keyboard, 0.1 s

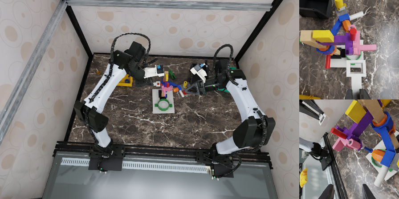R 192 709 428, -87 48 5, 40 65 64, 36. L 5 683 452, 56 83 6, 4 4 -100, 11. Camera 978, 0 89 47, 100 0 0

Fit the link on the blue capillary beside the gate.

L> d4 f2 w1 x11
